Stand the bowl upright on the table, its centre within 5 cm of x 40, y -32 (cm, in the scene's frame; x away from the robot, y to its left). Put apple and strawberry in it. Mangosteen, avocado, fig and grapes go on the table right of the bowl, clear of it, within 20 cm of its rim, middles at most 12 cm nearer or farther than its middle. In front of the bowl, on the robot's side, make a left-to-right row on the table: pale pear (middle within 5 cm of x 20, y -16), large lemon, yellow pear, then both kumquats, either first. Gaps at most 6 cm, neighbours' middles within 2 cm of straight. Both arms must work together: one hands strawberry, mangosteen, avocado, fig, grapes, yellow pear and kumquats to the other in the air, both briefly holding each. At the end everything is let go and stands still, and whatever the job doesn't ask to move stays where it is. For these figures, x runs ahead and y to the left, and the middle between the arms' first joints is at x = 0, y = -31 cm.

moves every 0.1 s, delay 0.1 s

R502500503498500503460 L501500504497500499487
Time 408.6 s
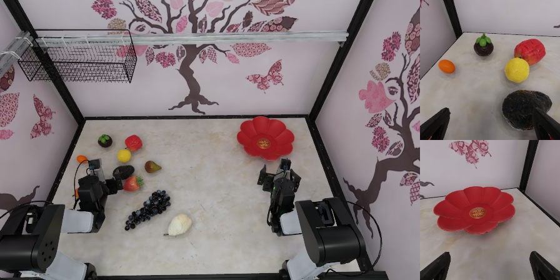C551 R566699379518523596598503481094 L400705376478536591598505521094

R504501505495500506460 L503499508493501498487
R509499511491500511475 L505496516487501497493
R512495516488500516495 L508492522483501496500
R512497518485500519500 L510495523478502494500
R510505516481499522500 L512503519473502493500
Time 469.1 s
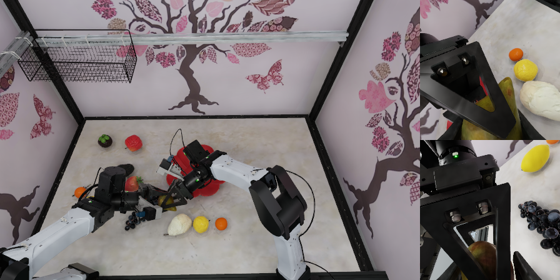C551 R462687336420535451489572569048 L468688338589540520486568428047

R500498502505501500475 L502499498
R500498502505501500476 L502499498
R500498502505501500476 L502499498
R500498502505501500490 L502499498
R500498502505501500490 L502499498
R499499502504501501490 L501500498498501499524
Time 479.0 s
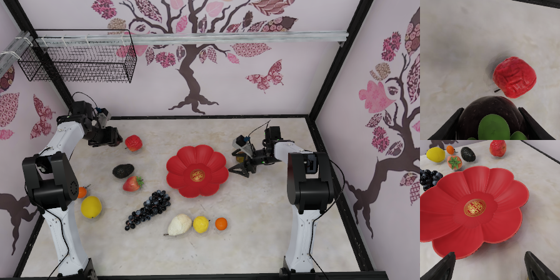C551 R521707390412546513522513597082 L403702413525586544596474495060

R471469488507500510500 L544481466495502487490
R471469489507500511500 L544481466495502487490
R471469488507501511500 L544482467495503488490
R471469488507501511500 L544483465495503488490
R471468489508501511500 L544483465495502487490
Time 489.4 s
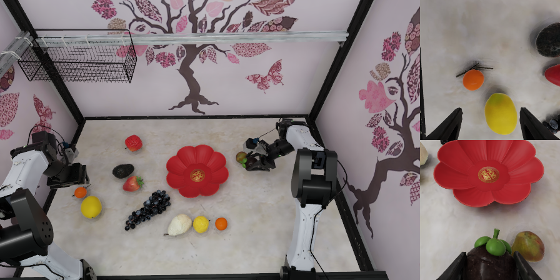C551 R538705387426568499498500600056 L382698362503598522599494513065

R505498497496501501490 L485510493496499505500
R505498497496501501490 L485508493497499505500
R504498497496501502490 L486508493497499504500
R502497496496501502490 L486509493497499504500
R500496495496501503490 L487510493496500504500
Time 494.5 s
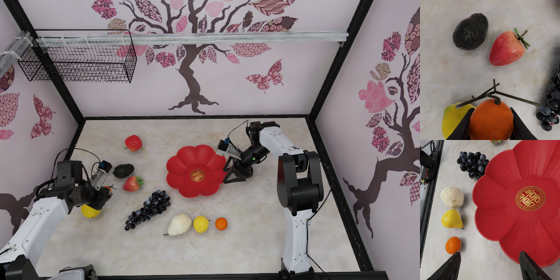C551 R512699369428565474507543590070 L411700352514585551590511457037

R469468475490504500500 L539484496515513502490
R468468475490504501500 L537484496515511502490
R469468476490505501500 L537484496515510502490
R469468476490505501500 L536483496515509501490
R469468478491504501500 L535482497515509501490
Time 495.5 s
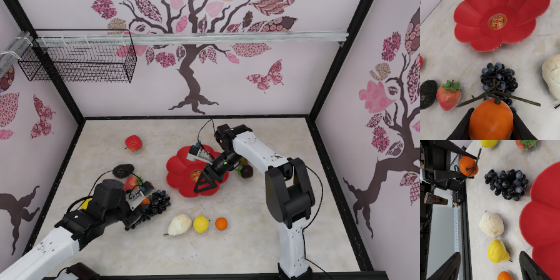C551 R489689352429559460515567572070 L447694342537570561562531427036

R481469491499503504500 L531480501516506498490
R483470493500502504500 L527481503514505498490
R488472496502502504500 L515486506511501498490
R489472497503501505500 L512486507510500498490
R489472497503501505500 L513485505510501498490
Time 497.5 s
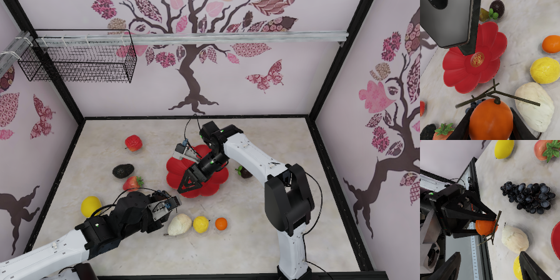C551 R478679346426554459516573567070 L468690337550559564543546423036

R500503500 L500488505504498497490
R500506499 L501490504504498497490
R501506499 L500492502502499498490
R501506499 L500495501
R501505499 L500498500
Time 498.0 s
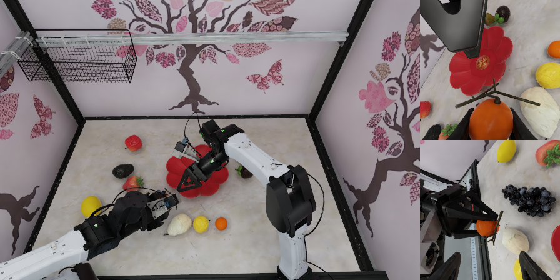C551 R478678346426553460515572567070 L468687339550555567546549426036

R501503499
R501503500
hold
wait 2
R494506498
R489510495
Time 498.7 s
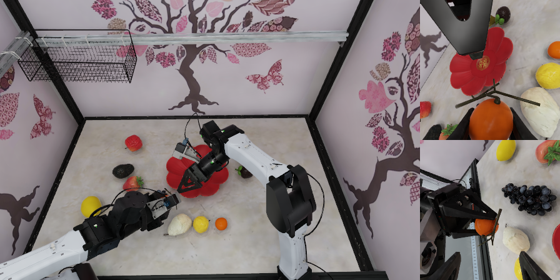C551 R478678345426553459516573567070 L468687339550555567546549426036

R481515491
R476517489
R474516491
R474515494
R477511498503502501500
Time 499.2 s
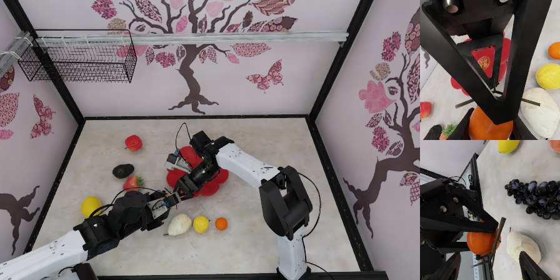C551 R470687339427553456515575564070 L468687339550555567546549426036

R480510500504502501500
R486507504504502500500
R492506506503502499500
R496504507503502499500
R498505507503502499500
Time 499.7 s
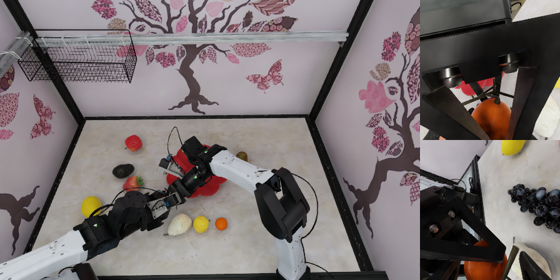C551 R465688337426552456514575565070 L468687339550555567546549426036

R500504507503502498460
R501503507503502498460
R502503506502501498465
R502505507503502498476
R502505507503501498477
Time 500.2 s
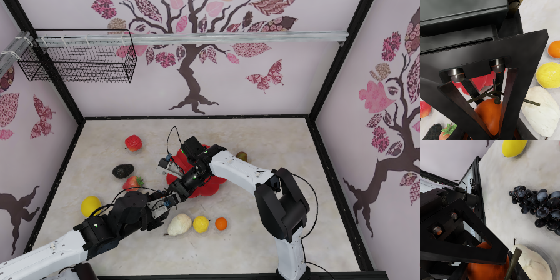C551 R465687337426551456513575564040 L468687339550555567546549426036

R502505506503501498477
R502505507503501498490
R502504506503501498490
R502504505503501498490 L501499500501500499525
R501504505502501498490 L501499500501500499525
R501503505502501498490 L500499501501500499520
hold
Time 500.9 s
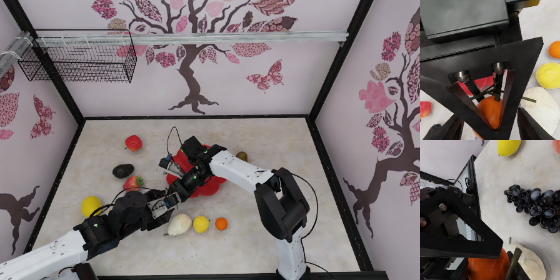C551 R465689338427555459517573567040 L468687339550555567546549426060

R505502506501499501490 L494494493499499500500
R511507511504498501490 L489489484
R524512510508496500490 L479488489497498499533
R533515506512495499490 L471492497495497500533
R539515498514494498490 L467504514492496501517
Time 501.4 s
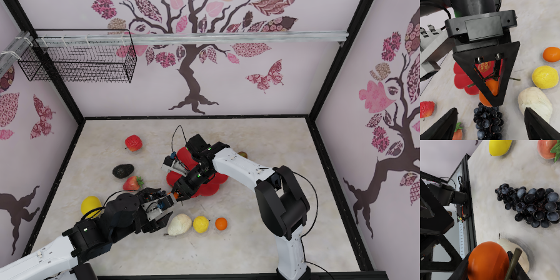C551 R470692343428558462517568571040 L465681336552551568548548427084

R543513490515493498490 L468513522491497502500
R543503489517492499490 L474516526492500502500
R542499489519492500490 L480515527493503501500
R542501489519492500490 L485512529495505500500
R542505487518492499490 L487507532497505499500
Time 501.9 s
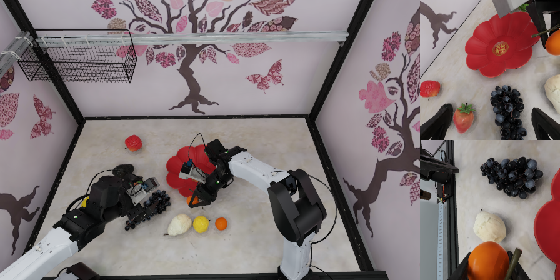C551 R487699342433568469515553584040 L450685348544559568557540428092

R542506488517493499490 L487505533498505498500
R541506489517493499490 L486504534499505497500
R541506490518493499490 L485504534499504497500
R540506490518492499490 L485505535499504498500
R539507490518492499490 L485506535499504498500
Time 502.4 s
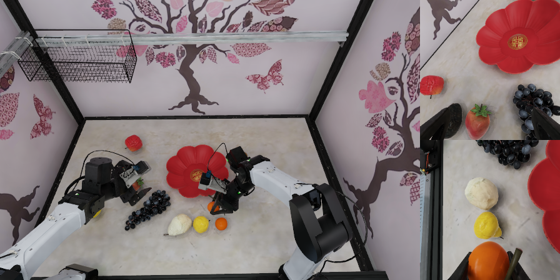C551 R504702339438576480511534593040 L442689362545561565559535427092

R537507490517492499490 L484506535498503498500
R533507490515493500490 L483508534498503498500
R528505491513493500490 L483508534498502498500
R523504492511494500490 L482510534497502498500
R520504492510494500490 L481511534497502498500
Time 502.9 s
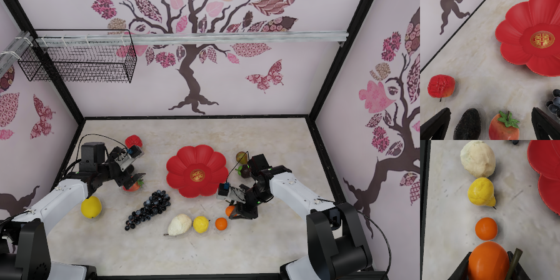C551 R519706337441580491506516598040 L433691378545562564561531427092

R517503491508495500490 L480512534496502498500
R514503491507496500490 L480514532495501498500
R511502491506496501490 L480515531494501497500
R510502491505497501490 L481518529493501497500
R508502492504497501490 L481519528493501497500
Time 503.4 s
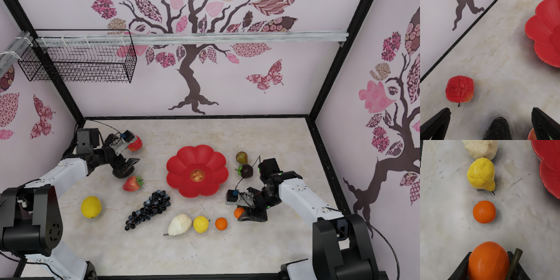C551 R526707336443582496502506600040 L424693395544562565564529429092

R507501492503498501490 L481520526492501497500
R504500492 L483519522492501497500
R501500492 L485519518492501497500
R499499492 L492518507492502498500
R499499492 L493518504492502498500
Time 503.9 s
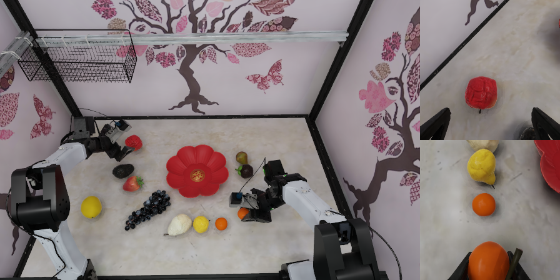C551 R528708336444583499500502600040 L416695409544563564566526429092

R499499492 L494518503493502498500
R499499492 L494517502493501497500
R498499493 L493518501493501497500
R498499495 L494518501493501497500
R498499496 L495517501494501498500
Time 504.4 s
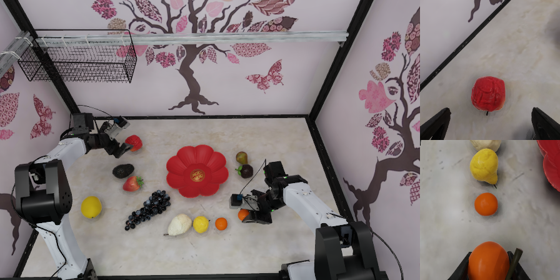C551 R529708335444583499499501600040 L414697413544564563566524429092

R498499497 L496517500494501498500
R498499498 L496517499494502498500
R498499498 L496516500494502498500
L495516500494501498500
L495517499493501498500
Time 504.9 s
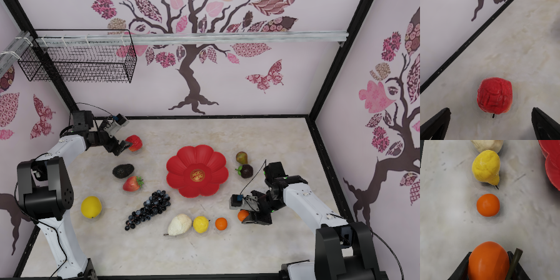C551 R528708334443582498499502600040 L412697416544564563567524429092

L497517497494501497500
L498517495494501498500
L499517493494502498500
L499517493494502498500
L499517493494502498500
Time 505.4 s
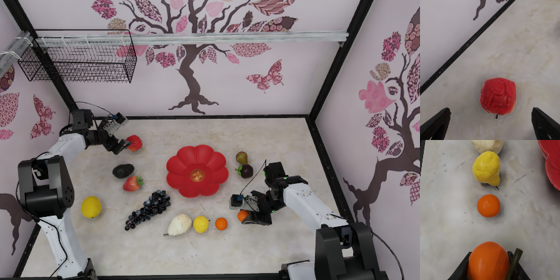C551 R528708334443582498500503600040 L412697417544565563567523429092

L499516494494502498500
L499513494495501498500
L500508496497501499500
L501502498
hold
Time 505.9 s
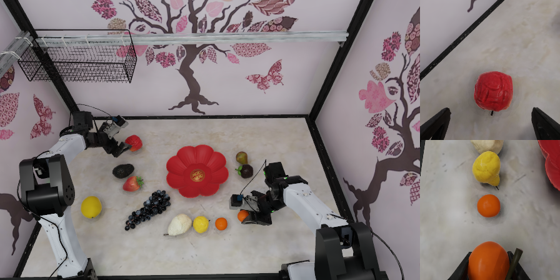C551 R528708334443582498500503600040 L411701415546567559566519427092

hold
hold
hold
R497508501 L502509503
R494516500501499501490 L503517506
R493527501 L506528511
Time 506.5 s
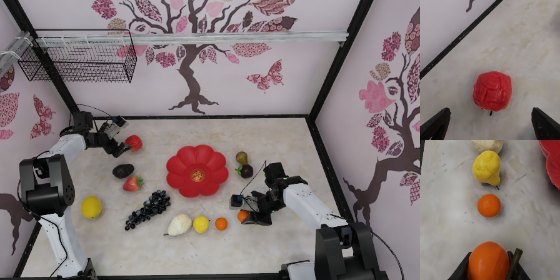C551 R528709333443582498500503600040 L411702415546567558566518427092

R492533503 L509535513
R494531507 L512535517
R495526509503500501490 L516532520
R496514511504500501490 L515523521
R496507509504500501490 L512514522503498501500
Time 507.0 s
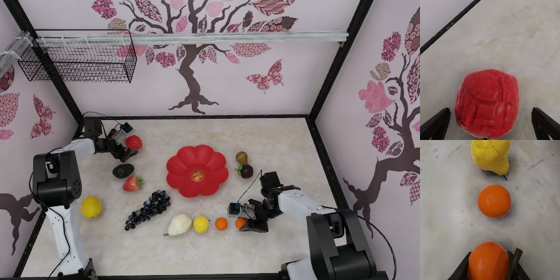C551 R527720332443582496500505600040 L415717419548568556565516425092

R496502507503500501490 L505503518504497501500
R497502504 L501498513504497501500
R498501503501499500516 L498497508503497501500
R498501502501499500516 L498498506502497501500
R498501501500499500513 L498498505501497501460
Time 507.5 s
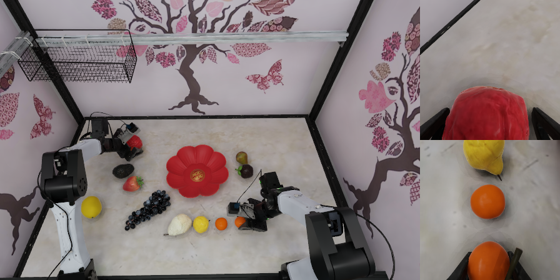C551 R527720333442581499500502600048 L418719423548566557564517425092

L498498504501497501460
R504492501500501501500 L498499503501498501471
R509483502501503501500 L499499502501499501482
R515468504501506502500 L499488499500498501483
R519456508503509503500 L499478497500497501483
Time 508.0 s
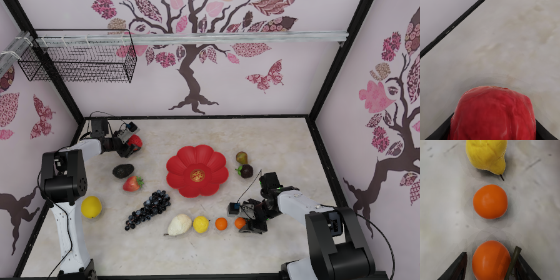C551 R527719333442581498502503600054 L417719424546566559566518427063

R515450513503513505500 L501458492500494500490
R511451513502516507500 L504438487501492500490
R505455514500519508500 L513433483502491500490
R503457518500522509500 L522442479502491500490
R502457522500524509500 L526465477499492500490
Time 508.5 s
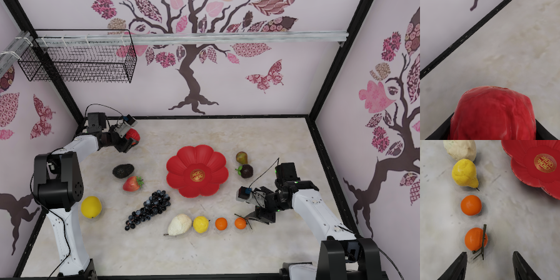C551 R532703339438577514520498598054 L418705422541566563572520433063

R502456525501526509500 L525483476497492500490
R502455527502526509500 L525488476498491500490
R503455529503526509500 L527483476500490500490
R503458529504524508500 L529477478502490500490
R505462528504523507500 L531473480504490500490
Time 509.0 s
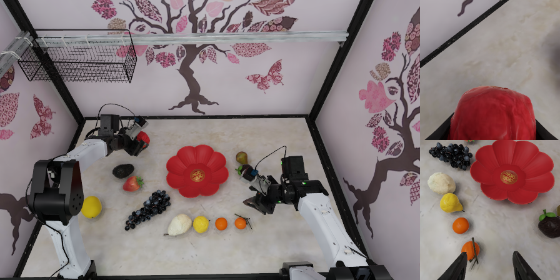C551 R532689346436570532547502588054 L432701413535569563577517438063

R505469524504519504500 L531476480504489500490
R505473520505515503500 L529482479504488500490
R505478516505511501500 L528486479503488500490
R505482513506507500500 L527488479503487500490
R504484511506505499500 L526489480504487500490
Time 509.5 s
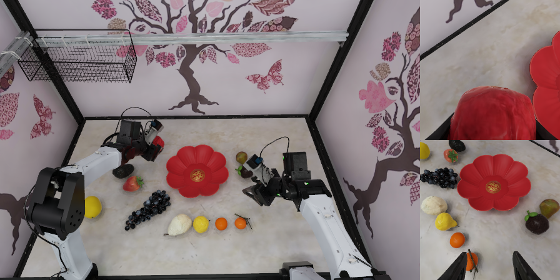C551 R532683351438567541561508579054 L448698404529570566582518445063

R504485510507504498500 L526490479504487499490
R504485510507503498500 L526492479504487499490
R504485510508503498500 L525493480504487499490
R504487509507502498500 L523494482505487499490
R503492506505501499500 L521495483505487499490
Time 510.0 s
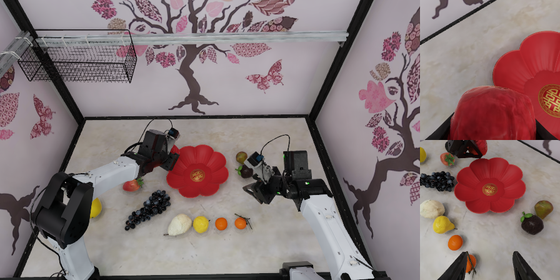C551 R533680353440566545563505577054 L464700395522570568586519453063

R502497503 L516496485504488500490
L513498487504489500490
L504499493503491500490
L501502494502491500490
L500504495501492501490
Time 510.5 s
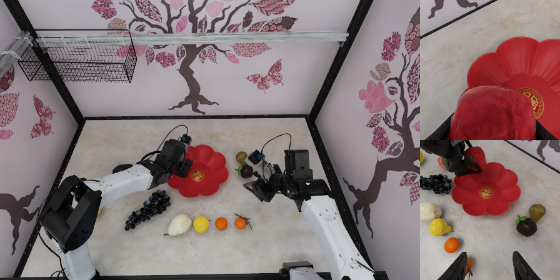C551 R533679354440565547564502577054 L474700389517567572590519461063

L501505495501494501490
L504507494501495502490
L502506495501496502490
L501505496501496502490
L500503497501496502490
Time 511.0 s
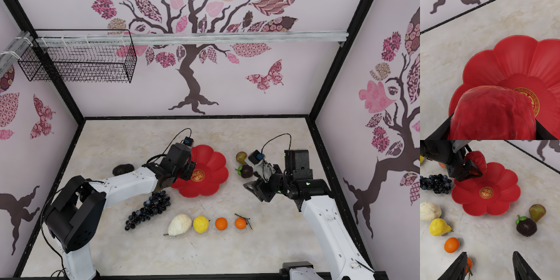C551 R533679354440565547564502577054 L476701387513567573592519466063

L501503497501496501490
L500503497501496501490
L501502497501497501490
L501502498501497502490
L500501499501497502490
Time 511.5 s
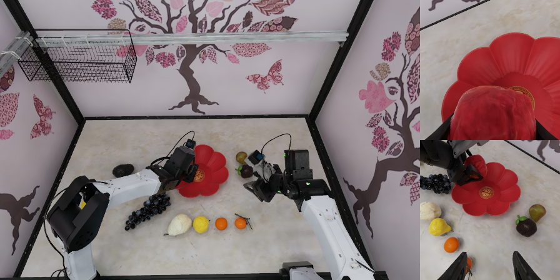C551 R533679354440565547564502577054 L478703385512567573593519468063

L498501500501497502490
L497498501501498502490
L496497502
L497497502
L497497501
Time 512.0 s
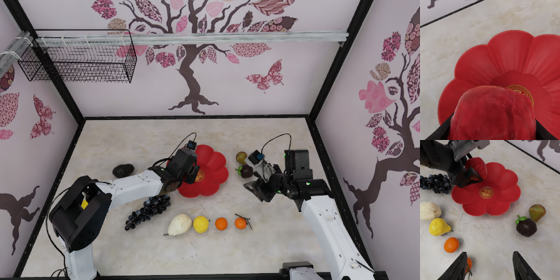C551 R533678354440565547564502577054 L479704385511567573593519469063

L497497501
L497499500
hold
hold
hold
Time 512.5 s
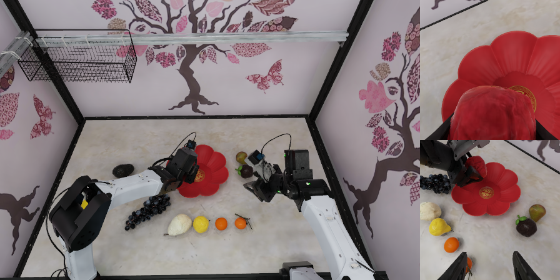C551 R533678354440565547564502577054 L478703385509567574593521470063

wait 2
L502506504
L503514508
L504526510
L505534509
L503532507
L501528504
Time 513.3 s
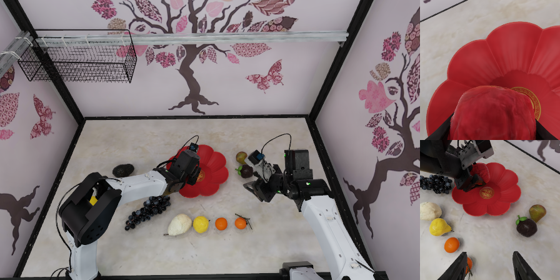C551 R533678354440565547563502577054 L480710387508568573593521470063

L499518502
L498513500
L497509500
L497509499
L496509498499500500522
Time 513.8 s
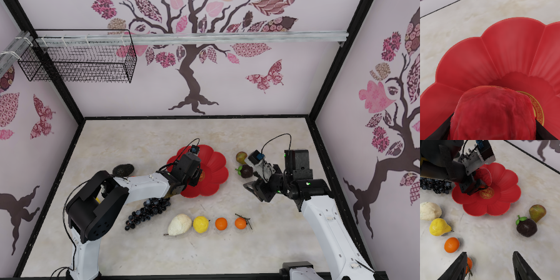C551 R533678354440565547563502577054 L481714388510566574593521470063

L495508497499500500522
L496508497498500500516
L497505499
L497495493498501500500
L496488486498502500500
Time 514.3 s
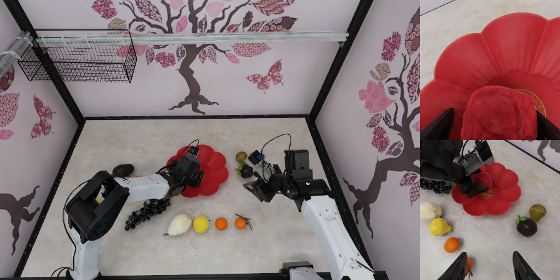C551 R533679354440565547563502577054 L480715388509566574593521470083

L492475474496505499508
L490460465496507498508
L490455466497508497500
L489462470496508498500
L484478470494508500500
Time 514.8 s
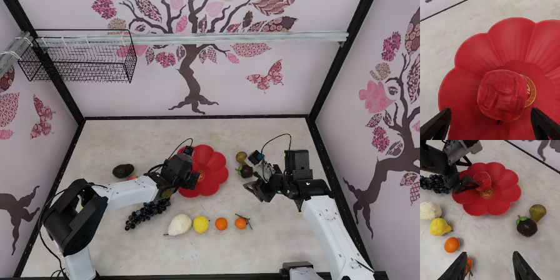C551 R533679354440565547563502577054 L476704380514567573592519466090

L480488468492509501500
L474489467491510501500
L473485467492510499500
L473484465493511498500
L474488462492512499500
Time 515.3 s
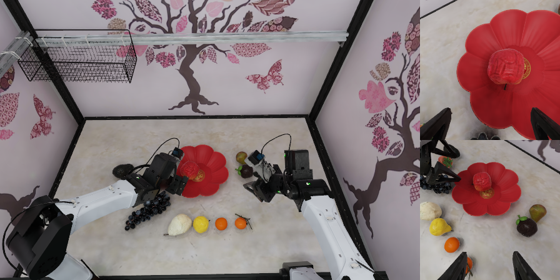C551 R533679354440565547563502577054 L467698370520572567589516457090

L474494461491513499500
L474498461491513499500
L473503460491513499500
L474505459491514499500
L477506460491514499500
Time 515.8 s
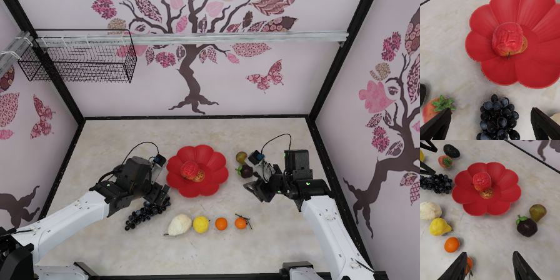C551 R533679353440565547563502577054 L455694358527576559584511447090

L479508462492514498500
L484509465492513498500
L486510467493512498500
L494506476495510498500
L496506478495509498500
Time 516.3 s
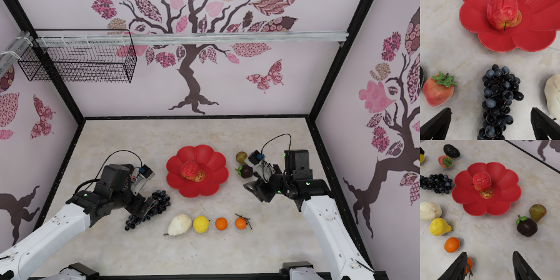C551 R533679353440565547563502577054 L445697348533580550578507438090

L496505480496508498500
L497504483496506497500
L496504483497506497500
L498503484497506497500
L498503485497505498500
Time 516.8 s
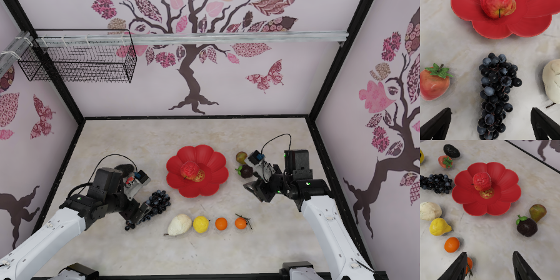C551 R533679353440565547563502577054 L442699345536581546575505434090

L499502485497505498500
L499502485497505497500
L499502486497504497500
L499503486497504497500
L500503486497504497500
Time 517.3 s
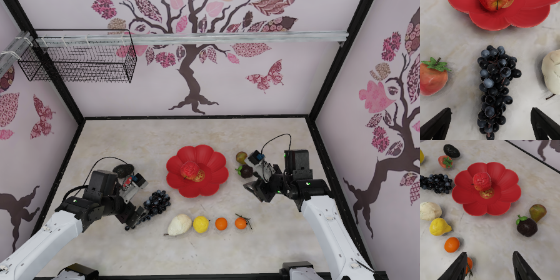C551 R533679353440565547563502577054 L440700342537582544573503432090

L500502488498504497500
L502501489498503497500
L503499491498503497500
L504499491498503497500
L503499491498502498500
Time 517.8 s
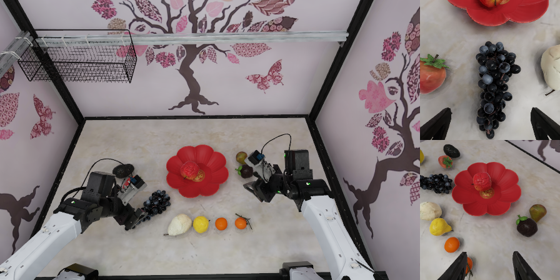C551 R533679353440565547563502577054 L439701341538582543572503430090

L503499492498502498500
L503499493499502498500
L502501495
L501501497
hold
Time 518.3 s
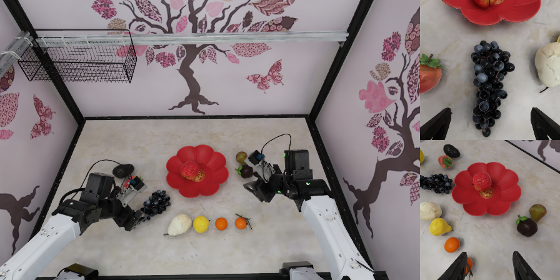C551 R533679353440565547563502577054 L440700339541582541570501429090

hold
hold
hold
R498500500499499500537 L501509503
R496500499499498500537 L503518505
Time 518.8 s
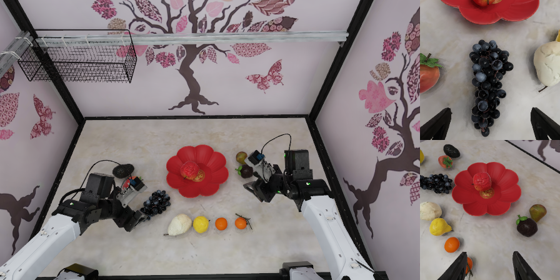C551 R533679353440565547563502577063 L440701339541582541570500429090

R494500498498496500519 L506530509
R492499499498495501500 L509534513
R488497498498492502500 L512533519503499500500
R485493498499490502500 L514529523505498499500
R482490497499488503500 L514521526506497499500
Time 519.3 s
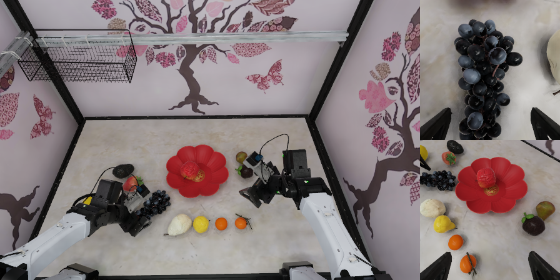C551 R532681352438567542561507579091 L442715339541584535569497428090

R481490496499487503500 L514516526507497499500
R480491495499486503500 L510506522507497499500
R480492494498486503500 L506501516506497499500
R480492494498486504500 L502498511504497499500
R480492494498486504500 L501499507503498500500
